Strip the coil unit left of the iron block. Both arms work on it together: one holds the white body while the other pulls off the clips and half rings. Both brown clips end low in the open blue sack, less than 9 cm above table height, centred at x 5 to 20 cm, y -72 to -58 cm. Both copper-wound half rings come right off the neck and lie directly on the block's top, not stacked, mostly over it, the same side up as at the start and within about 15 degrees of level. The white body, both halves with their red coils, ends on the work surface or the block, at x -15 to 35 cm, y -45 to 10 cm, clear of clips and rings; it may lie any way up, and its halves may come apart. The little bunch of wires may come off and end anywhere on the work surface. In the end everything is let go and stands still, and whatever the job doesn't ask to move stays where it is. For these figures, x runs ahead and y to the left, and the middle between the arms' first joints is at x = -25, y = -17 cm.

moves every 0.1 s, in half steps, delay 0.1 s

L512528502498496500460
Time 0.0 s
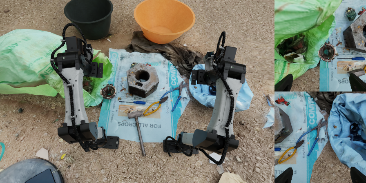C559 R585650356504588547600499493094 L448650367505587548600498495094

L523554505498494500460
L531574507498490500460
L520538509507488503477
L515528516513484504487
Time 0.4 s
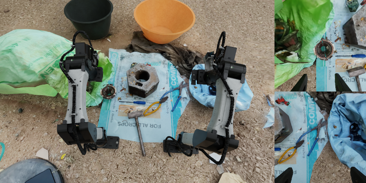C559 R585650356504588547600499493094 L454663366506591540600496495035

L515532520515484504500
L525554517509482505500
L515534516509484503500
L513532520511484504500
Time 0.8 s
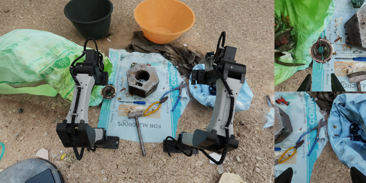C559 R585650356504588547600499493094 L458673366503592539600497499033

L513538522513482504500
L523558519509482505500
L516536516509486503500
L515532520510484502500
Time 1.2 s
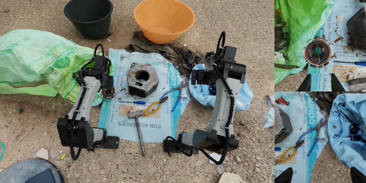C559 R585650356504588547600499493094 L462683367500592538600498503033

L516540526510482502500
L523560521507482503500
L517548518505484503500
L511538521507484503500
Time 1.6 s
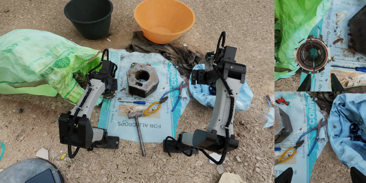C559 R585650356504588547600499493094 L466692368498592538600499508033

L509528523509486503500
L509530519507488503500
L508530515505488503500
L504522514505490503500
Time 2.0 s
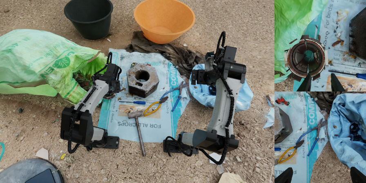C559 R585650356504588547600499493094 L468696369497592539599499512033

L504516514505490503500
L502514512505492503500
L501516510505492503500
L501518506503494506500
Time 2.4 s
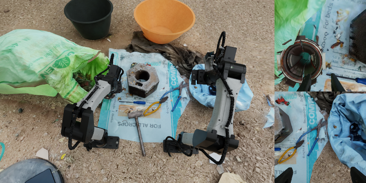C559 R585650356504588547600499493094 L470700370496592539599498514033

L501516506503494506500
L499510506503494506500
L497504507503494504500
L495502505503494504500
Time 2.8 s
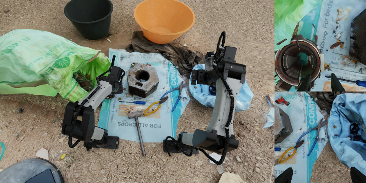C559 R585650356504588547600499493094 L471702371495592539599499515033

L495500505503496504500
L494500503503496504500
L494500503501496506500
L494502503501496506500
L494502503501496506500
L494500503
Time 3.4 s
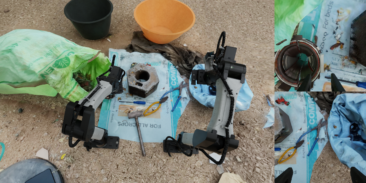C559 R585650356504588547600499493094 L471702371495592540599499516033

L494500503
L494500503
L494500503
L494498503
L494498503
L494498503
L496498503
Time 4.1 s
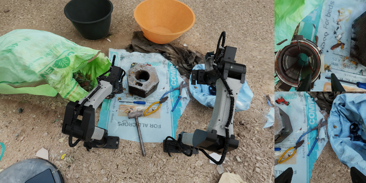C559 R585650356504588547600499493094 L471702371494592540599499516033

L496498503
L496498503
L496498503
L496498503
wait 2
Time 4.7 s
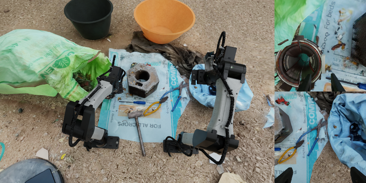C559 R585650356504588547600499493094 L470702371493592540599501517033

hold
hold
hold
hold
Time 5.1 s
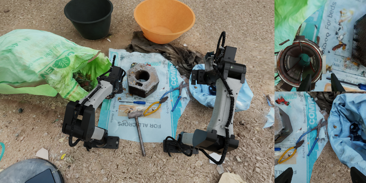C559 R585650356504588547600499493094 L470702371492591540598501518033

L499510506
L498520510
L498526514
L496526513
L497528509
L495526505
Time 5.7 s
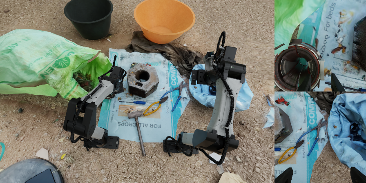C559 R585650356504588547600499493094 L471705373492591540598501518033

L493526505
L493526505
L493524505
L492520501
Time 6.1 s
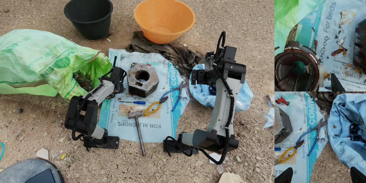C559 R585650356504588547600499493094 L471708375492591540598501518033

L492514499
L491512497
L493512495
L493512495
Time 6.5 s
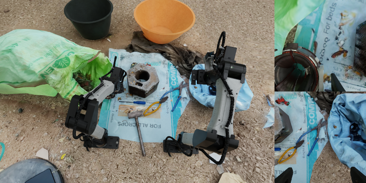C559 R585650356504588547600499493094 L471708375492591541598500518033

L493512493
L493512493
L493512493
L493512493
L493512493
L493512493
L495510493
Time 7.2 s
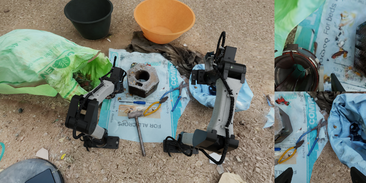C559 R585650356504588547600499493094 L471708376492591542598500518033

L492514489
L492518485
L492518485
L492518485
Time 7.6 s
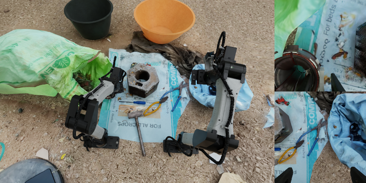C559 R585650356504588547600499493094 L470708376492590543598500517033

L492518485494502499495
L491518483494502499495
L493518483494502499494
L498518484492502499494
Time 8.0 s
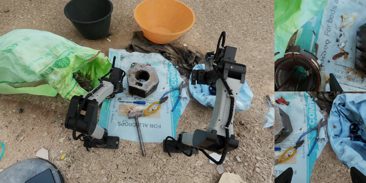C559 R585650356504588547600499493094 L470708376492590543598500518027

L498518484492502499494
L500518484492502499494
L502518484491502497494
L504518483491504497494
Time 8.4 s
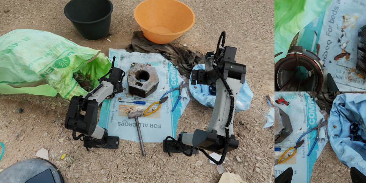C559 R585650356504588547600499493094 L469708376491590543598501518019

L506518483491504497494
L506518483491504497494
L506518483491504497494
L506516483491504497495
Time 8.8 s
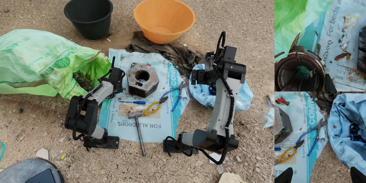C559 R585650356504588547600499493094 L469708376491590543598501519015

L506518483491504497507
L506516483491504497500
L506518483491504497500
L506518483491504497500
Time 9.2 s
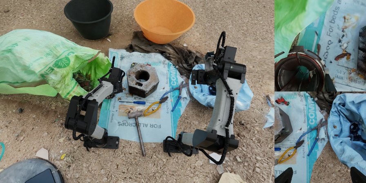C559 R585650356504588547600499493094 L469708376491590543598501519015

L506518483491504497500
L506518483491504497500
L506518483491504497500
L506516483491504497500
L506518483491504497500
L508508489491504497500
L511498492491504497500
L525498490491504497500
L536498487491504497500
L544498485493504495500
L548498485493504493500
L548498485493502491500
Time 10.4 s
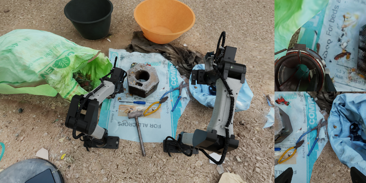C559 R585650356504588547600499493094 L470708375488589543598505518013

L543498488493502491500
L543498488494502489500
L543498488494502489500
L547498487494502489500
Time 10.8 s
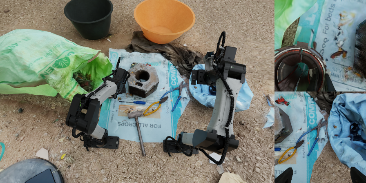C559 R585650356504588547600499493094 L473708375487589543598506519013

L549496487492504489500
L545496487492504487500
L539496488494504487500
L535496489494502487500
